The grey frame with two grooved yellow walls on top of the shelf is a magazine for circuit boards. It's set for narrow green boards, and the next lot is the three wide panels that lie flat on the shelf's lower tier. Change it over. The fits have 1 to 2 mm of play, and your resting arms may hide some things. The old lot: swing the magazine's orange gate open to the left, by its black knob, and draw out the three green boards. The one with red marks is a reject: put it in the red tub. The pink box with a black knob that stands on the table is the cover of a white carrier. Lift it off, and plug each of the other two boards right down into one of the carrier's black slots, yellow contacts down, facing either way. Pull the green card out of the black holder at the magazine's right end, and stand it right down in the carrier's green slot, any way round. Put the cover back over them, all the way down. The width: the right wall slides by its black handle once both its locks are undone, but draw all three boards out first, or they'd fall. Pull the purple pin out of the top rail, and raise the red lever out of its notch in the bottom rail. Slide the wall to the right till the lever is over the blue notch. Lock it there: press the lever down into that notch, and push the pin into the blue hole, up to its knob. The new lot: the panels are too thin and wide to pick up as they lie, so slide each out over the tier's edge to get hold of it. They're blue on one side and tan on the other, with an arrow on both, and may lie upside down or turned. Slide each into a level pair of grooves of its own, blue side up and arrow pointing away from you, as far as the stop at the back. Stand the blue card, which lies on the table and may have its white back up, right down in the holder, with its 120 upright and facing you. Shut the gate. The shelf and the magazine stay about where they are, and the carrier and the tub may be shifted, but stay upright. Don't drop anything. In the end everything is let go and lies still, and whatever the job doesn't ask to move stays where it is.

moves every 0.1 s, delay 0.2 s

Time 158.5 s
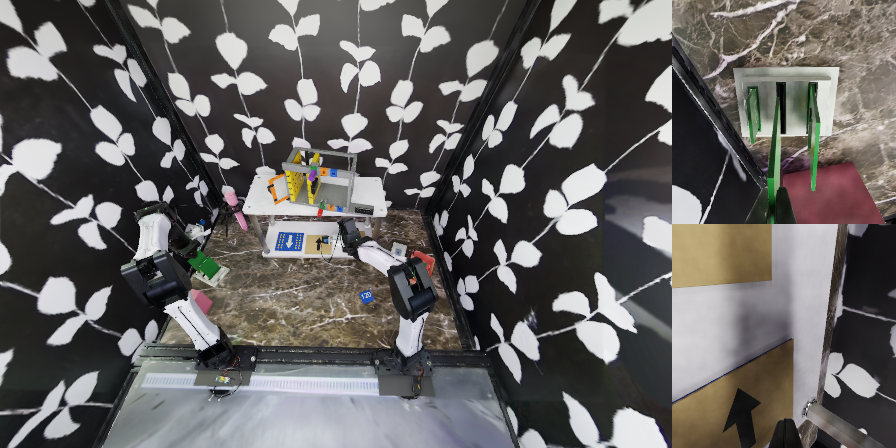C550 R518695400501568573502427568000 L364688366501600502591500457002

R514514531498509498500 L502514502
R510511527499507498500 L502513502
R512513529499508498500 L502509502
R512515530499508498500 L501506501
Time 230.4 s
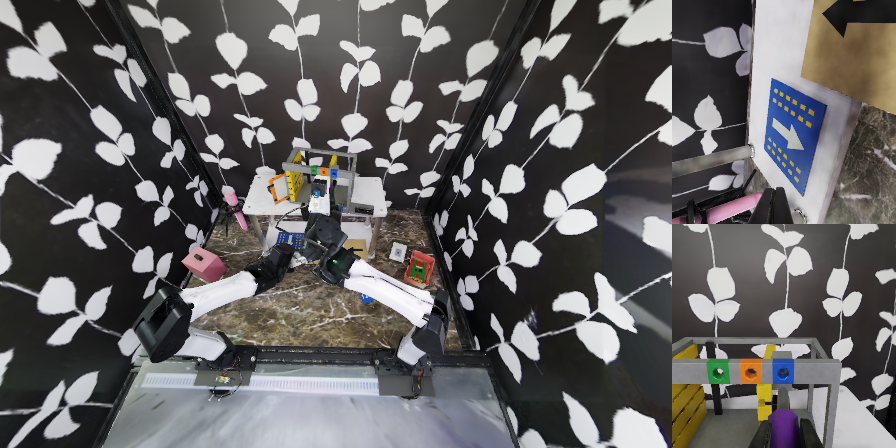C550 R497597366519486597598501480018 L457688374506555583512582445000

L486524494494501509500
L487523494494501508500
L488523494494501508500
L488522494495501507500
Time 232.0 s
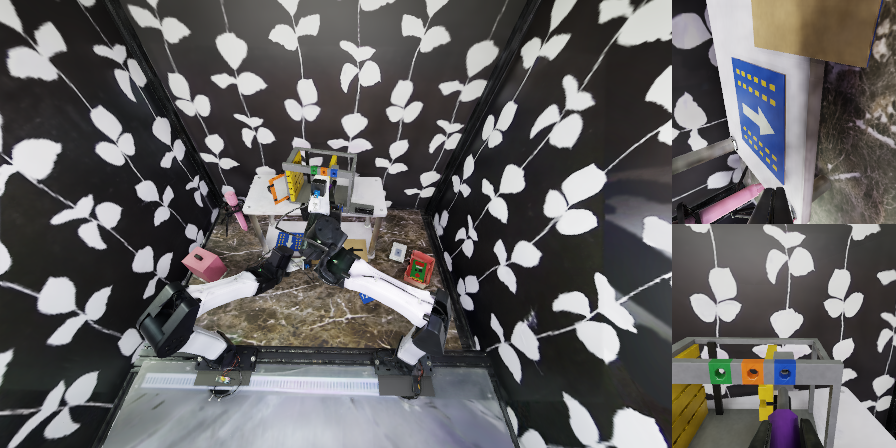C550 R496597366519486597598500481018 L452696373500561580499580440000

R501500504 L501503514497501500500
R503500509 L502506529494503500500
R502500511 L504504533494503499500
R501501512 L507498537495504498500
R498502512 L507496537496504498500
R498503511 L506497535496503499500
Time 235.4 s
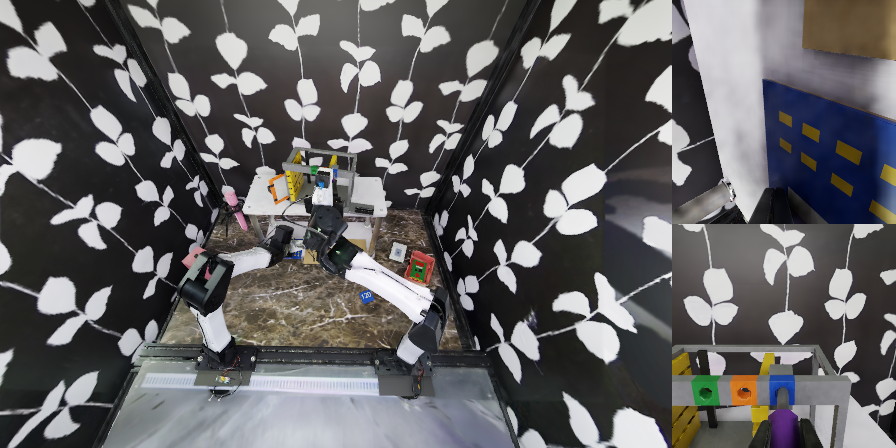C550 R498597373519486597598501481018 L450705398500566575500575434000

L502504489497499499500
L502504490496499499500
L502499493496500499500
L502493495496500500500
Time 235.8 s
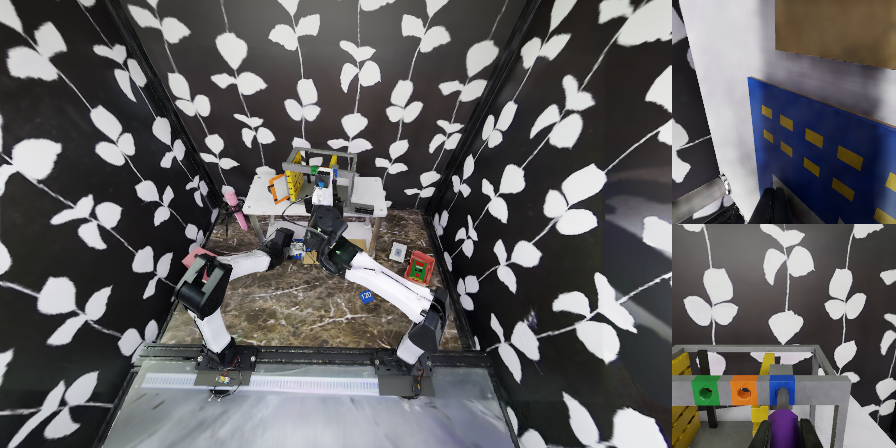C550 R498597373519486597598501481018 L450705395499566575500575434000

L502487497497500500500
L503483499
L503482501
L504479502
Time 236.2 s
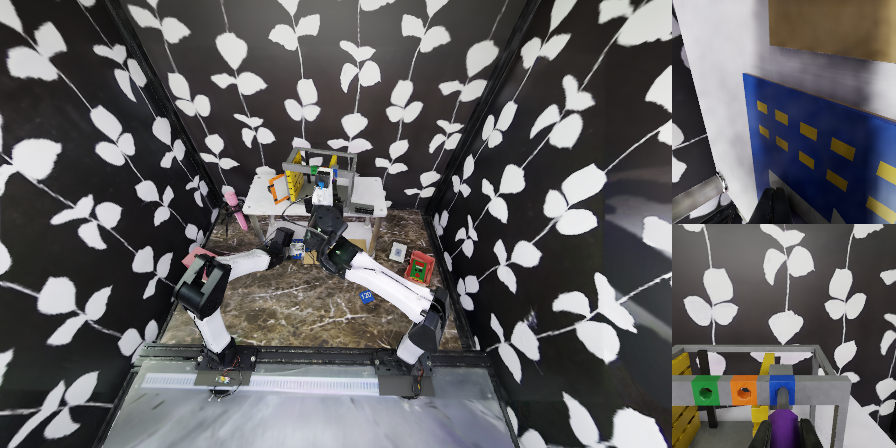C550 R498597373519486597598501481018 L450705394498569573499573431000

L505475503502500497500
L505473504503500497500
L506470505504500497500
L506470505505500496500
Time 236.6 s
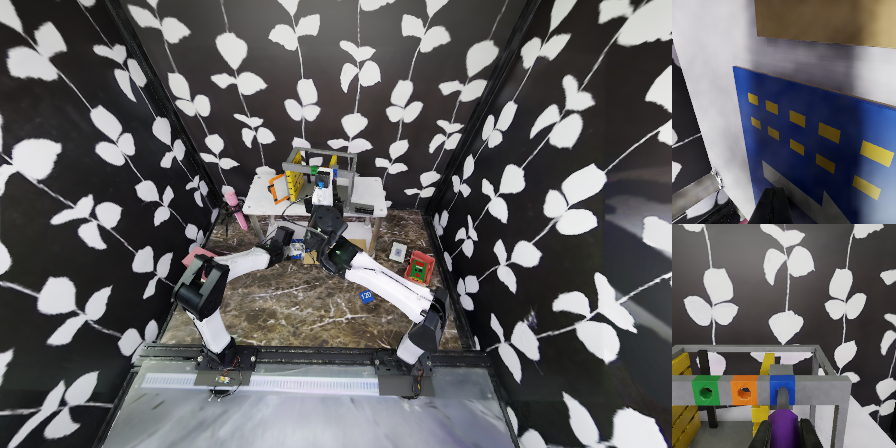C550 R498597373519486597598501481018 L449705393497571570498570429000

L506472505505500496500
L506475505504500496500
L507478506504500497500
L507479506505500496500
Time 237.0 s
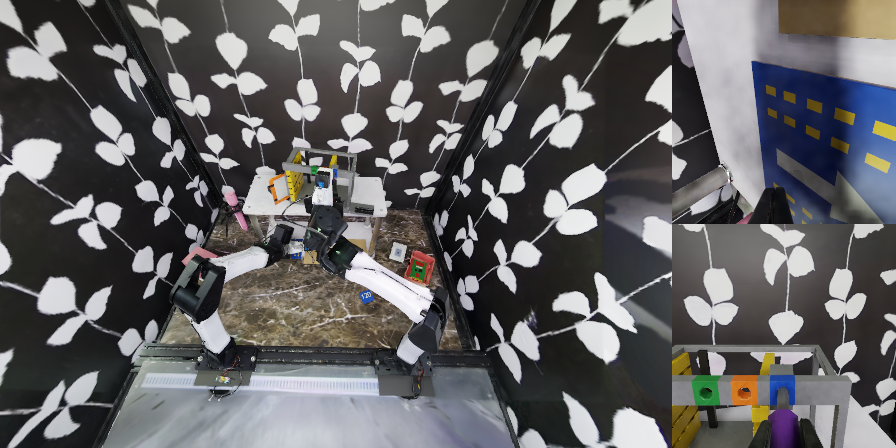C550 R498597373519486597598501481018 L449702393497571570498570429000

L506481506505500496500
L506481506505500496500
L506482506504500497500
L505486505503500498500
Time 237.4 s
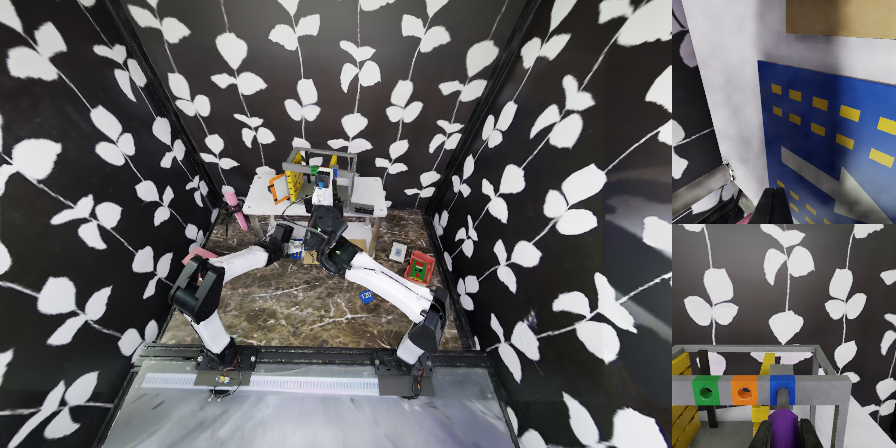C550 R498597373519486597598501481018 L449700393497571570498570429000

L504493502
hold
L499503499
L499503499
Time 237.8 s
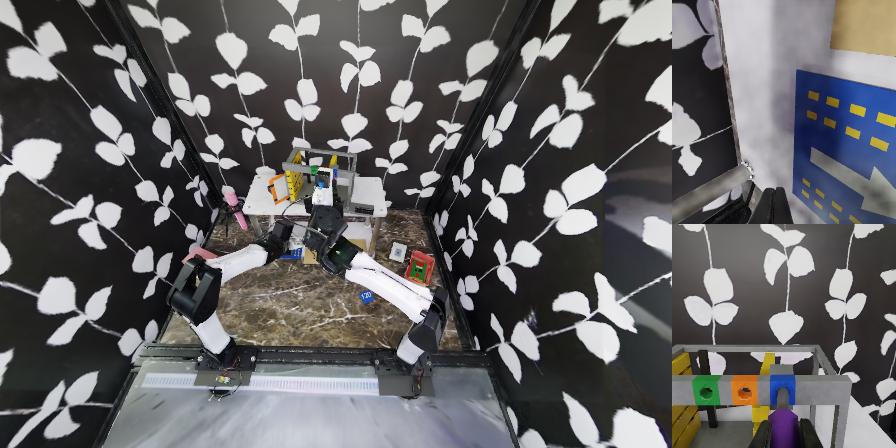C550 R498597373519486597598501481018 L451696395499568573500573432000

L499503499
L499502500
L499502500
L499502500
L499502500
L499502500
L499502500
R500502501 L501505514500501500500
R500502502 L503508529501501499500
R500502502 L505509532
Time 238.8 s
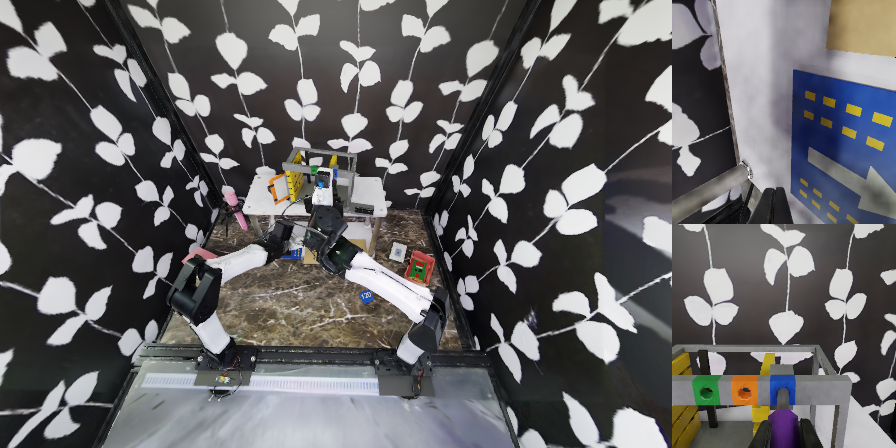C550 R498597373519486597598501481018 L451696394499569573500573431000

R500502502 L501515531
R500502502 L498518528500501501500
R501502502 L499521522
R501502501 L499524515
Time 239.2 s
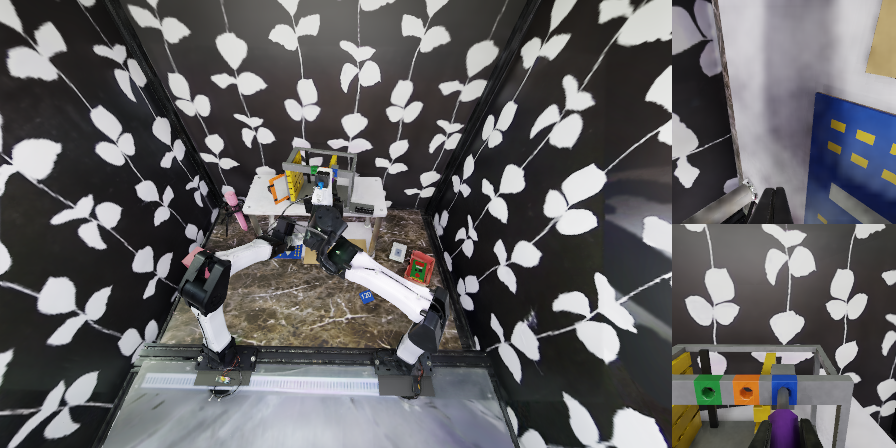C550 R498597373518486597598501481018 L453699402500569572500572431000

R501502501 L500521505
L500518499
R499498494 L499514492
R500498494 L499509487
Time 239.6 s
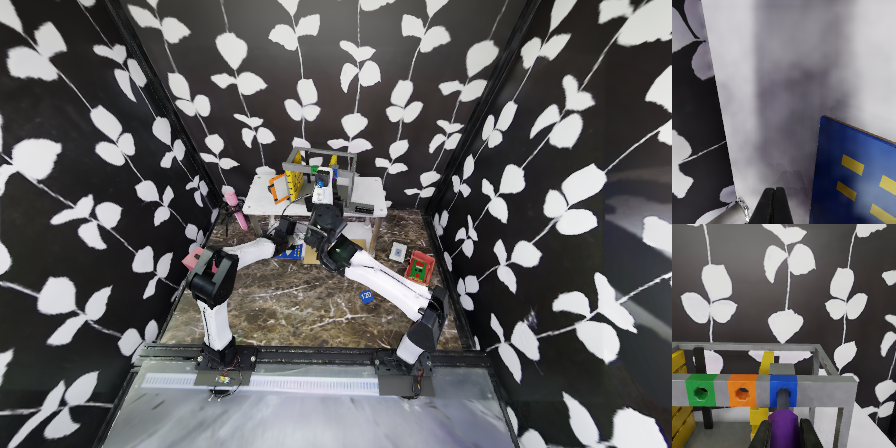C550 R499598375519486597598499481018 L453704405500569573500573431000

R501498495 L499503484
R501498495 L498502479
R501498495 L500502476
R501498495 L500503476
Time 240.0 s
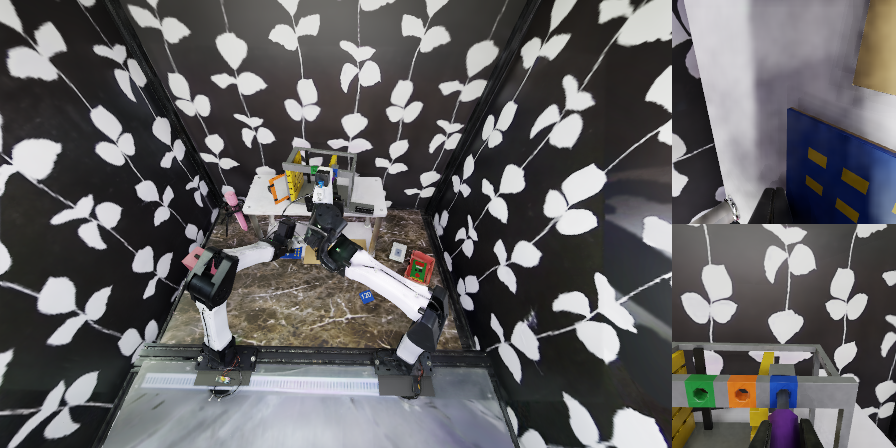C550 R499598375519486597598499481018 L452706402500568573500573432000

R502498496 L500503483
R502498497 L498504489
R502498498 L498504494
R502498499 L498504495
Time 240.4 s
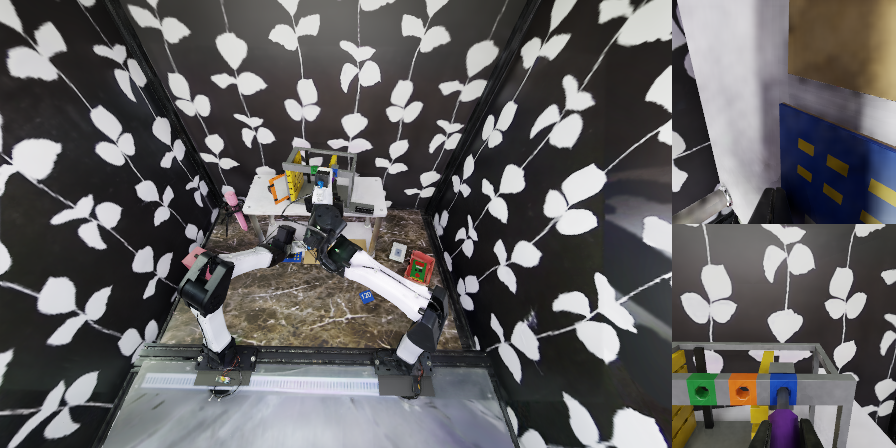C550 R498598375519486597598500480018 L452705397501568573499573432000

R502498499 L498499497
R502498500 L497494499
R502498500 L498488501
R502498500 L498484502
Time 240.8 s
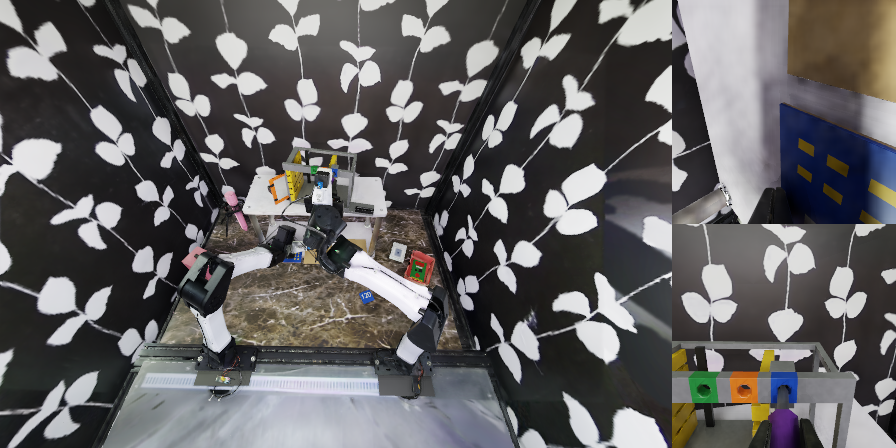C550 R498598374519486597598500480018 L452705397501568573500573432000

R502498500 L499482504
R502498500 L499481504
R502498500 L499482503
R502498500 L498482503
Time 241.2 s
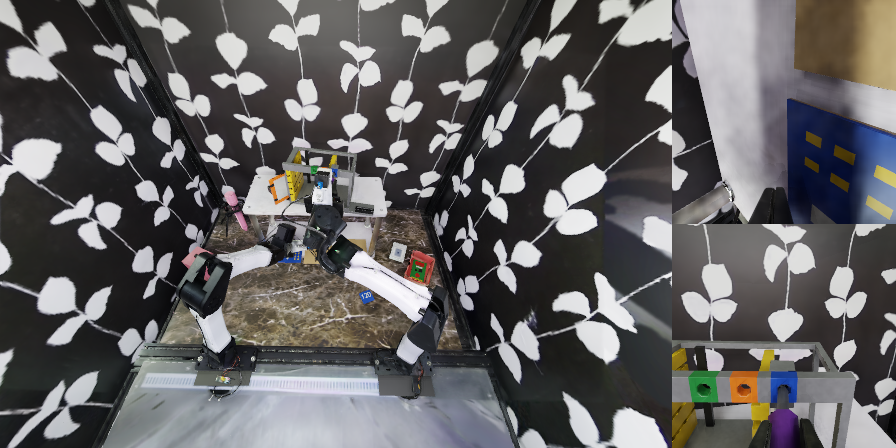C550 R498598374519486597598499480018 L452704397500570572499572430000

R502498500 L498482502
R502498500 L499481503
R502498500 L499481503
R502498500 L499484504
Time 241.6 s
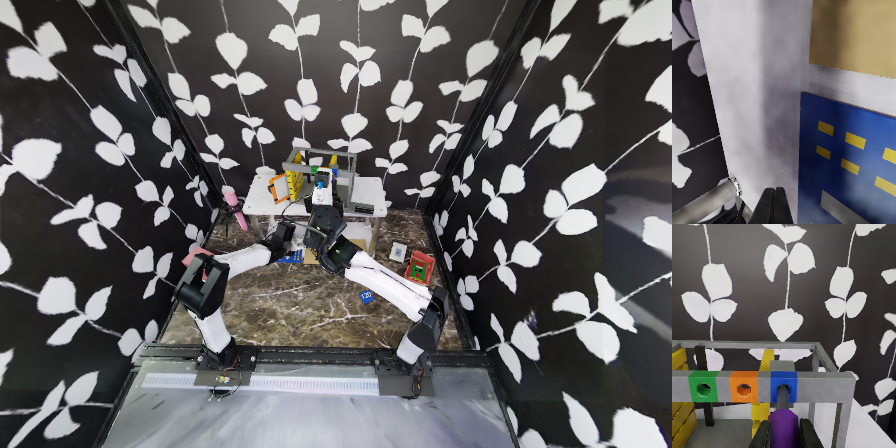C550 R498598374519486597598499480018 L452701396500570571499571430000

R501498500 L499488503
L499490503
L499490504
L500490504
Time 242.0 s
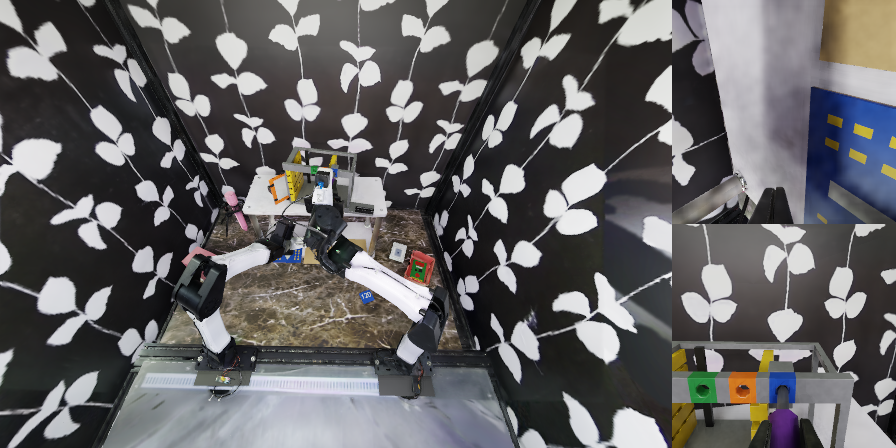C550 R498598374519486597598500480018 L452699396500570571499571430000

L500489504
L500490504
L499493503
L499497501
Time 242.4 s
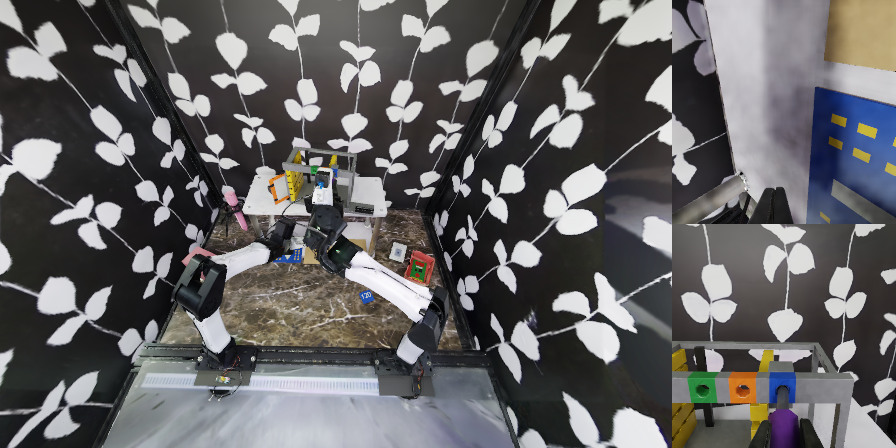C550 R498598374519486597598500480018 L452698397500570572499572430000

hold
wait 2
R500498502 L499500485500498500500
R500498504 L498500470
R500498504 L497502470500498501500
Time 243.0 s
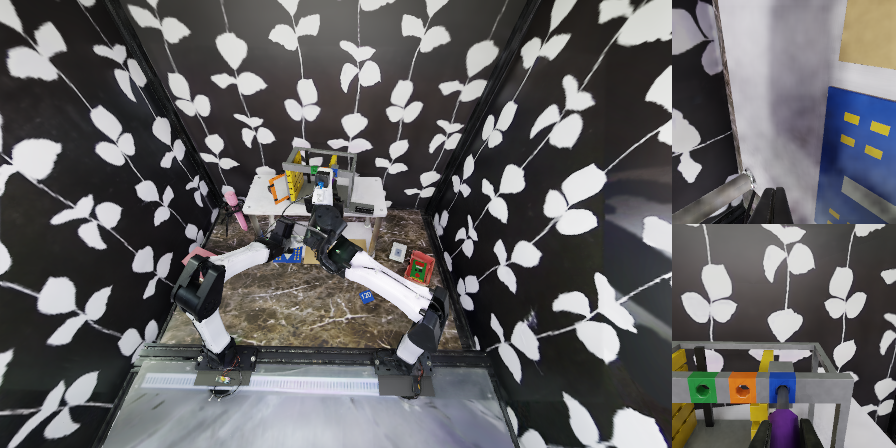C550 R498598374519486597598500480018 L452696397500569573500573431000

R499497503 L499505465
R499499503 L498508463
R499499503 L497511467
R498499503 L500506469501499500500
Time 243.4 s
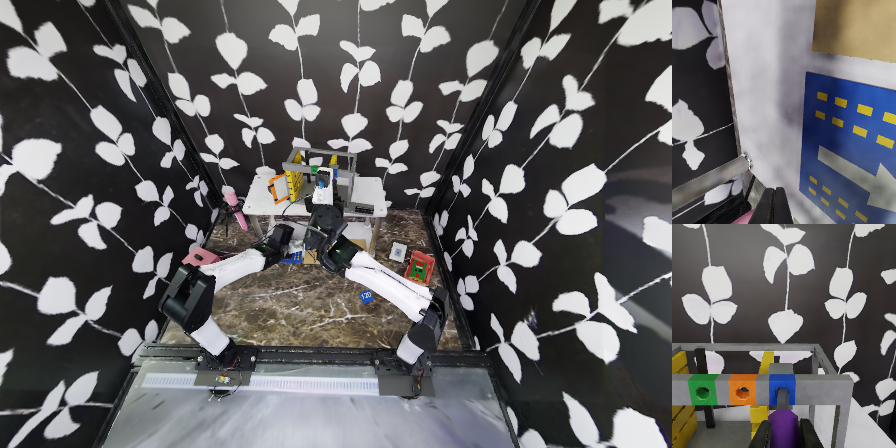C550 R499597374519486597598500481018 L451694388500567574500574433000

R498499503 L501502470504498499500
R499499503 L502501474510499499500
R499499502 L504494483517500499500
R499499502 L502492490524499498500
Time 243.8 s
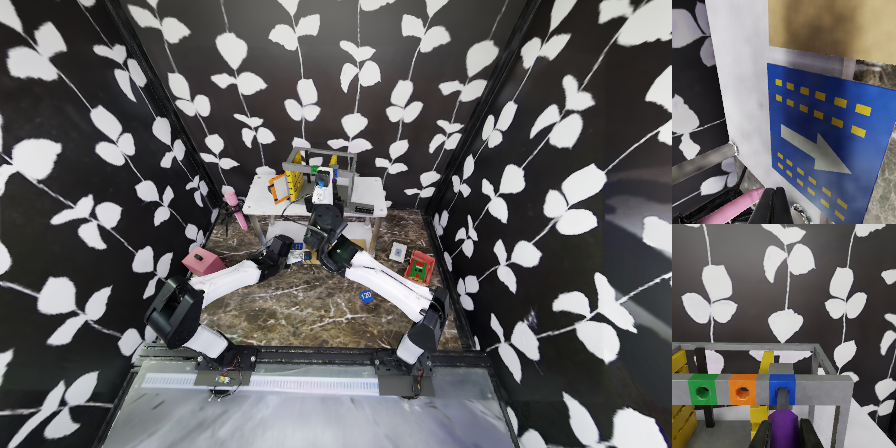C550 R499597374519486597598500481018 L452694377500566575500575434000

R498499501 L502491491528499498500
R499499501 L501491489529499498500
L500488488529498497500
R499498499 L500486488528497496500
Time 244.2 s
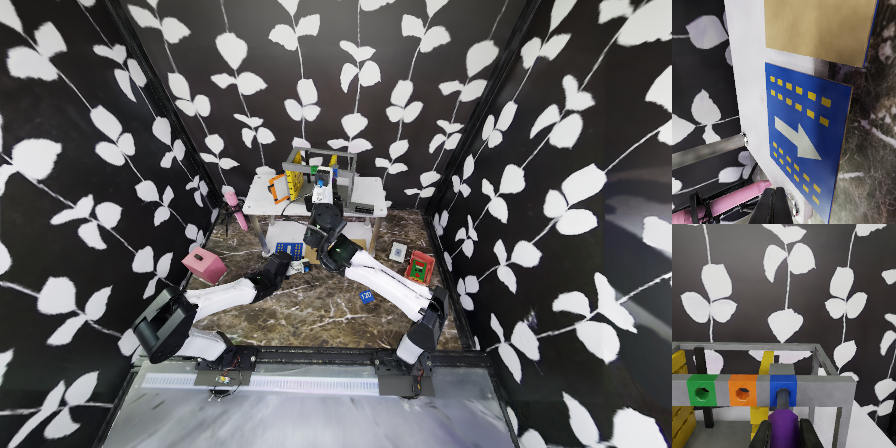C550 R498598375519487597598499480018 L452695370501551586500586449000

R499499499 L499487487527497495500
R499499499 L498490487524496495500
L496494485521495495500
L498496485518497495500
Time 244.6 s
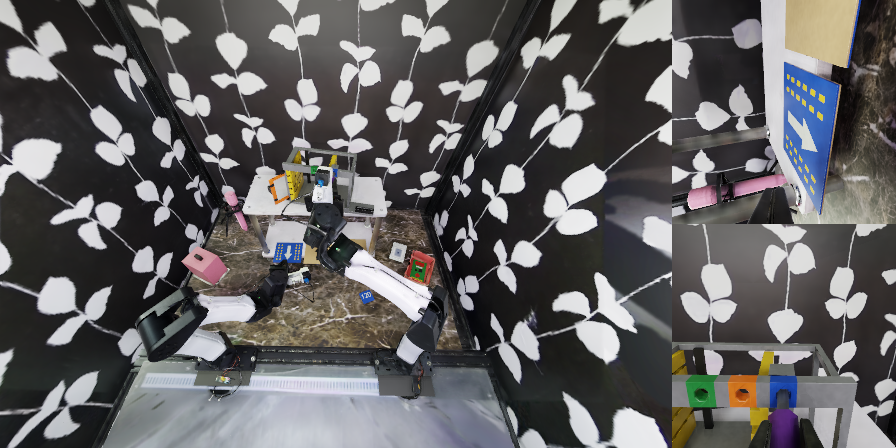C550 R498598375519486597598499480018 L452695365502530595501595470000

L499499485515498495500
L498498489511499496500
L497499496507499498540
L496499502505499499540
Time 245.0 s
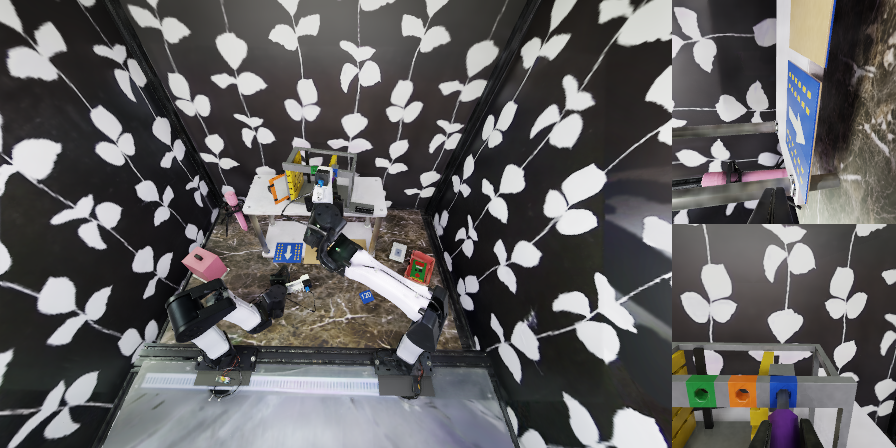C550 R498598375519486597598499480018 L453698360501517599503599483000

L496506504502499502532
L497510504499500504512
L497509505499500504506
L498509506499500503500
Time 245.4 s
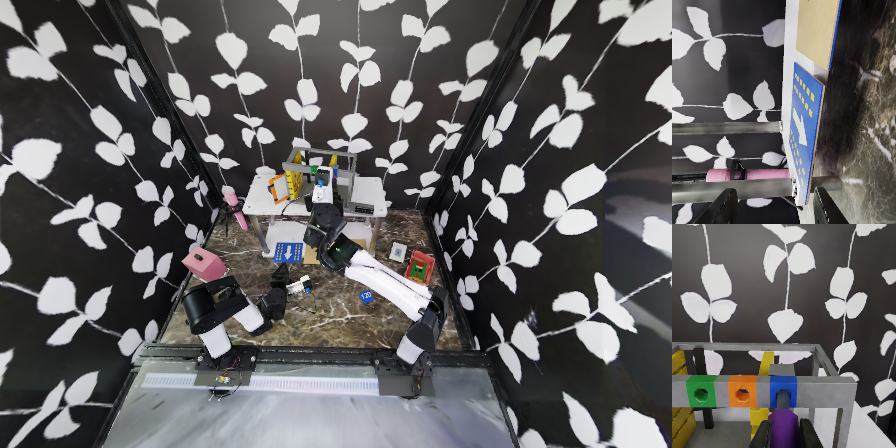C550 R498598375519486597598499480018 L453698360501513599504599487047

L499512505498501504500
L499511504498501504500
L499508502499502503500
L500506501
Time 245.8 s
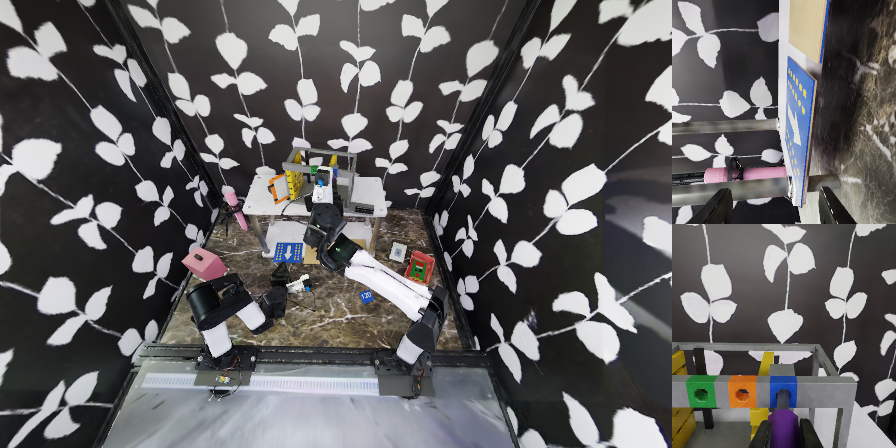C550 R498598375519486597598499480018 L452700362499514599503599486051

L500506500
L500505500
L500505500
L499505499
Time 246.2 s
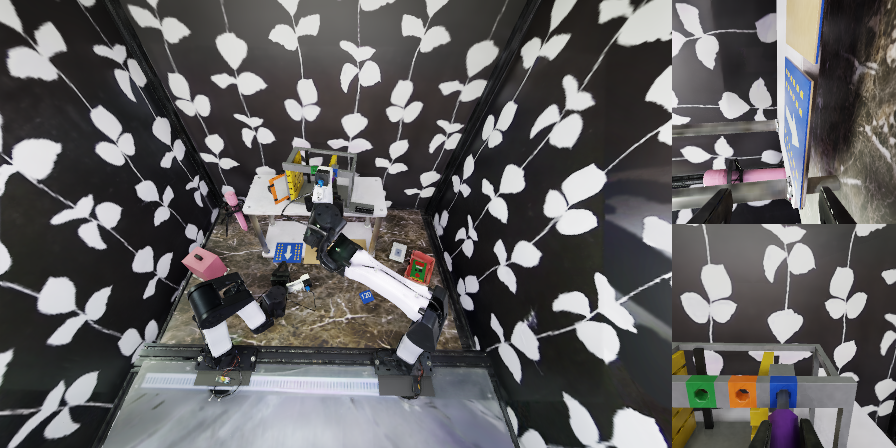C550 R498598375519486597598499480018 L452700363499514599502599486051

L499503499
L499502499
L498502499
L498502498
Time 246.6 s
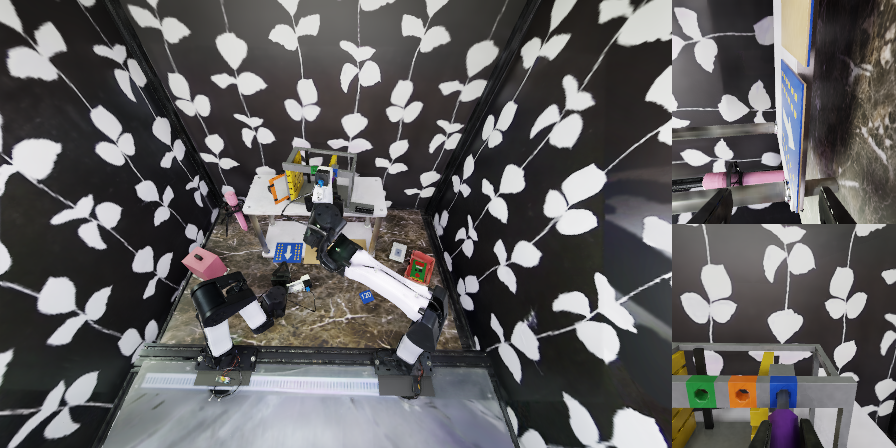C550 R498598375519486597598500480018 L452701363500514599501599486051

L498502499
hold
hold
hold
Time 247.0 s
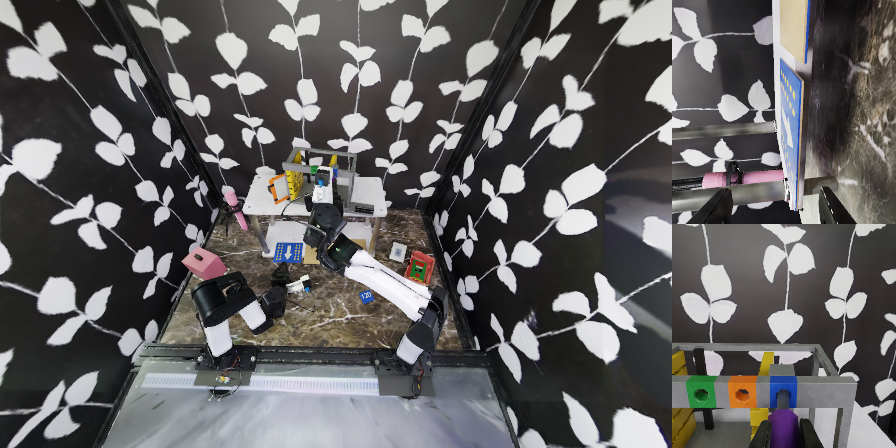C550 R498598375519486597598500480018 L452701363500514599500599486051

L500501504
L499502508
L500502510
L502500508
L505497509
L504497510
L504497512
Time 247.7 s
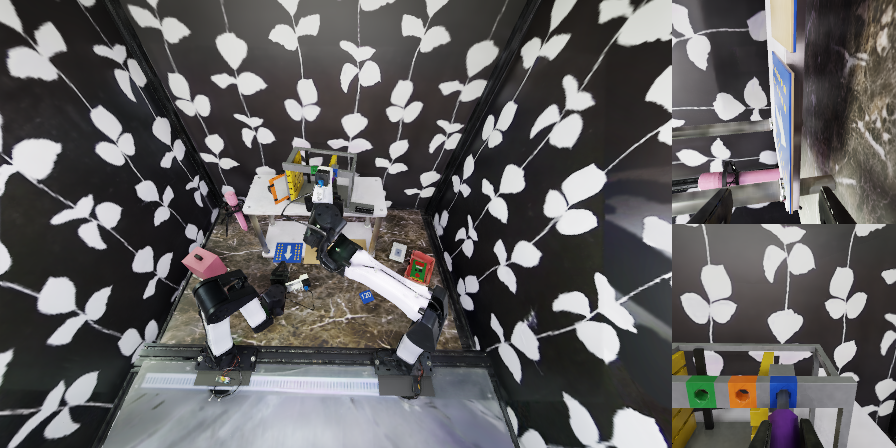C550 R498598375519486597598500480018 L450703364499515599499599485051

L504497511
L505497508
L505497505
L504496504
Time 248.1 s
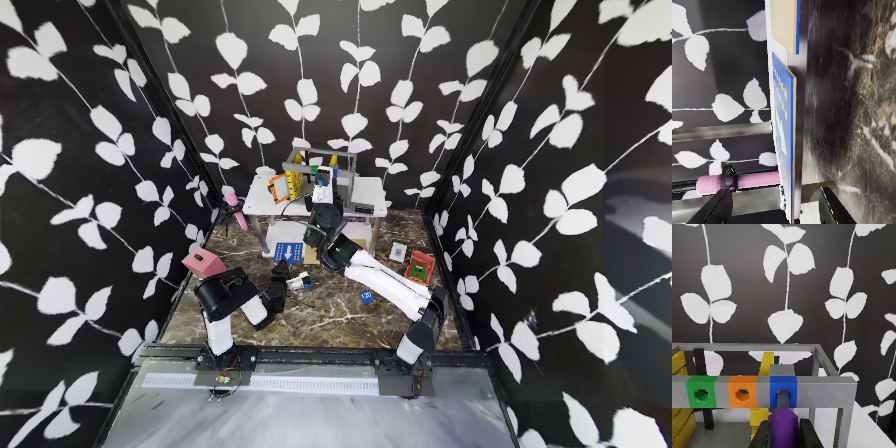C550 R498598375519486597598500480018 L450703367499515599499599485051

L504496503
L503496503
L503496503
L502498502
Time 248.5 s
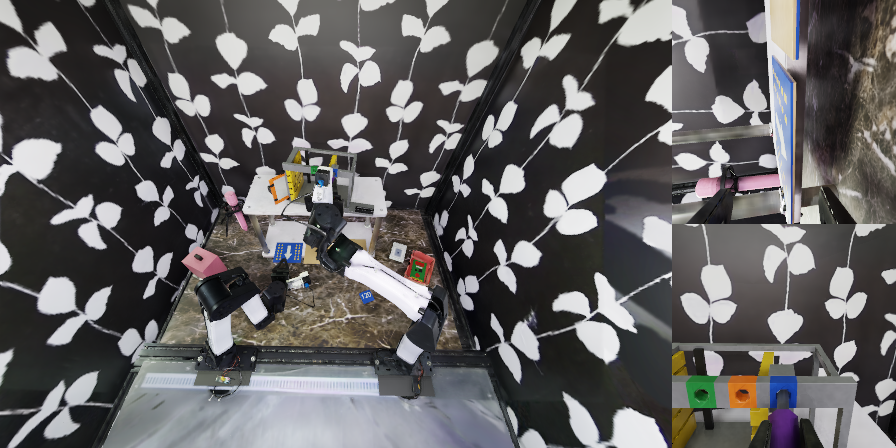C550 R498598375519486597598500480018 L451703367500515599499599485051

hold
hold
hold
R501499502500499500509
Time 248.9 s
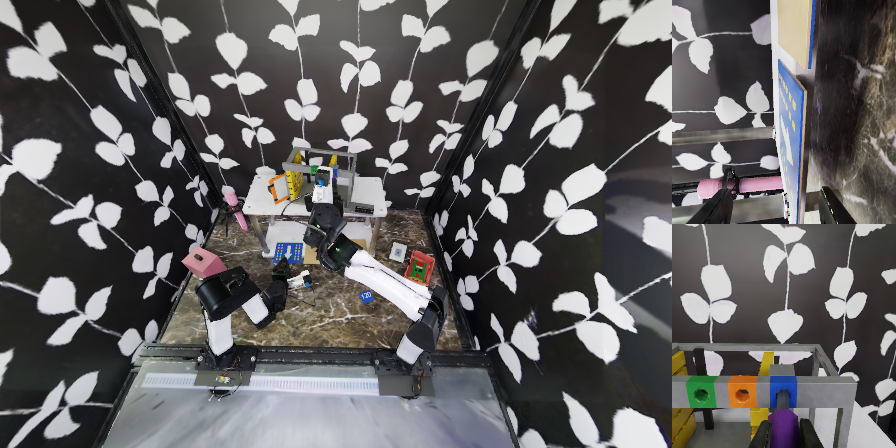C550 R498598375519486597598500480018 L451702368500514599500599486051

R501499505
R501499507
R501499508
R501500509
